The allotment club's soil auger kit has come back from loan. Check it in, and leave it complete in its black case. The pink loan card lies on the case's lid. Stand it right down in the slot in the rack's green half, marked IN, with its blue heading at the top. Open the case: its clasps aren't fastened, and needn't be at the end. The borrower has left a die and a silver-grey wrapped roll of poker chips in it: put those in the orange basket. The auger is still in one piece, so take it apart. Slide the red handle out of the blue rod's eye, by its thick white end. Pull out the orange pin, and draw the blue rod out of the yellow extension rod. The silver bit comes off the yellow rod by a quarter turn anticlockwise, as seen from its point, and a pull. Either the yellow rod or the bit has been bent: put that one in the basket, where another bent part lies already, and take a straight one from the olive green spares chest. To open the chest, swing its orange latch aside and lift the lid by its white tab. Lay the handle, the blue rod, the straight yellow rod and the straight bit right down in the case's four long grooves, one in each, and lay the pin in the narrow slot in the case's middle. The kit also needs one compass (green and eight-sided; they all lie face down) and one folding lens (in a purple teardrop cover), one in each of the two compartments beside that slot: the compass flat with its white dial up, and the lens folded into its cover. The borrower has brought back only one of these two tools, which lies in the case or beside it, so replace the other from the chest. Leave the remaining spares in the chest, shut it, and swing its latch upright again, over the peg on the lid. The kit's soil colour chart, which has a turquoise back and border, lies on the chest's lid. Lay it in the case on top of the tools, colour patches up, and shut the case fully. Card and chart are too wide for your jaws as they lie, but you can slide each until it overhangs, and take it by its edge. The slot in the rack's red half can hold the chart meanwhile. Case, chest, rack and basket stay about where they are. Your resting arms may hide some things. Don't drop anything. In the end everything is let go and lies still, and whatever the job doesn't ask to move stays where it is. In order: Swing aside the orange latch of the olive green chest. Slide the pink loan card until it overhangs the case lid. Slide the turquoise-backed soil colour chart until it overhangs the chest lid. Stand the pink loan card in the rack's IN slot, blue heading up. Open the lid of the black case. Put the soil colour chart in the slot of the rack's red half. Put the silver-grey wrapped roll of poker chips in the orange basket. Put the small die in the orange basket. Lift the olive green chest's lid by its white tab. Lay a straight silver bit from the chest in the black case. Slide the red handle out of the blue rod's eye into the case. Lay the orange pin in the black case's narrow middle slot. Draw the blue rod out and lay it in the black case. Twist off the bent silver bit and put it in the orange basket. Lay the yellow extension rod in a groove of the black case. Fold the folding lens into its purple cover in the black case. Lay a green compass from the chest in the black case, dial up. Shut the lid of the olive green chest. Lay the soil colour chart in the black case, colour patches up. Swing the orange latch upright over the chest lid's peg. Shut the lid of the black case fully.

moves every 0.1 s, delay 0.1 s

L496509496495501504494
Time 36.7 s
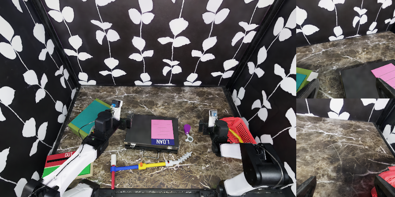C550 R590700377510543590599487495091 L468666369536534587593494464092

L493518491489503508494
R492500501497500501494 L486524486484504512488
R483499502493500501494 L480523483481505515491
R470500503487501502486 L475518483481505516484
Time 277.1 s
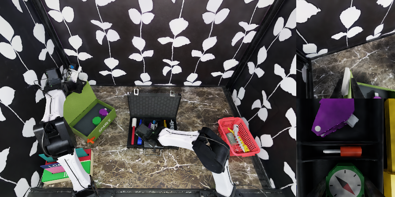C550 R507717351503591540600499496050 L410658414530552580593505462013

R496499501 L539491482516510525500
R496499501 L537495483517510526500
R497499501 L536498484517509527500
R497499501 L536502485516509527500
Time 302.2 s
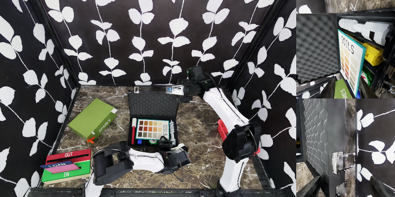C550 R539662401468576556502441581077 L518699345495544590498590456039

L497499495
L497502496
L497504498
L498504499
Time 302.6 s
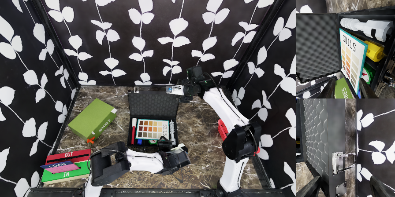C550 R539662401468576556502441581077 L517697344495544589498590456039

hold
hold
hold
R500502501502501500500 L491500500497497497500
R500504501505502500500 L480500499495495496500
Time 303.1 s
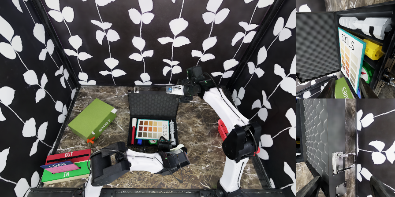C550 R539662402468576556502441581077 L517698344494545589498589455039

R501508499505502500500 L466500498492491494493
R500511497504502500500 L457500497490489493493
R498511498504501500500 L456502499489488493495
R497512496 L453504500488487493494
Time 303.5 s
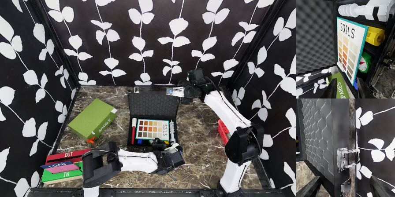C550 R541664400469575559503439579077 L509696342492551586507586450033

R497514494 L453506499488487493494
R497514493501500500500 L452507497487487493500
R497511495 L451506496487487493494
R497508496499499500500 L452506495486488493494
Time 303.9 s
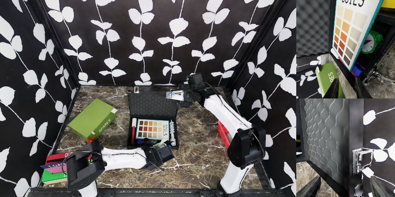C550 R540668398470574560503438578077 L492696342485561578523578442025

R497507496 L453506495486488493500
R498506495499499500488 L453507494485488493494
R498505493500500499488 L454507493485489493494
R497505492500500499493 L455507492485489494500
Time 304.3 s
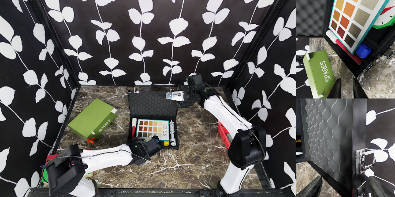C550 R540668397470574560503438578069 L479696342482570569536570438018

R497502489502501499500 L455507492484490493494
R498501487505502499500 L456507491484490493494
R500500485506503498500 L457508490484492494500
R500498484508504498492 L459507490483494494500
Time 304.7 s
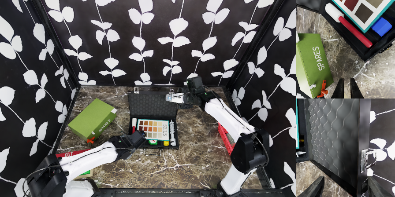C550 R540667394471572563502435576066 L464695341480579557552558437011

R500498483509505498492 L459507490483495494500
R501501484508505498495 L463506491484497494500
R501503480509506498495 L465505492486497495500
R502504477511507497495 L467504493487497495500
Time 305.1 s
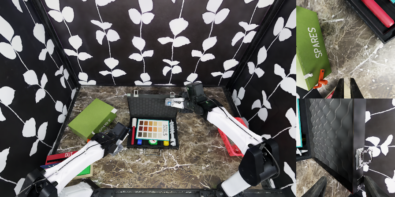C550 R540664386475567570503428569056 L448695340481588544565545439011

R501507473512507497493 L471504495489497496495
R501508471512507497495 L477502496491498496495
R502510470513508498500 L482500498493499496500
R504511469514510498500 L483499499494499495500
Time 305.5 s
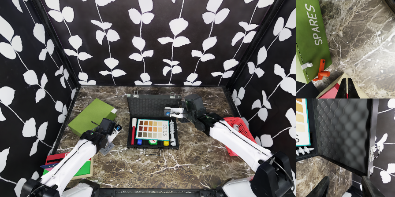C550 R539666376479561577502422562050 L439696338480591535571538441004

R503513469514510498495 L483497501494499495496
R503513471514509499495 L483495502495499495500
R504516473515510499500 L483494504495499495500
R505517472516511500500 L483495503495499495500
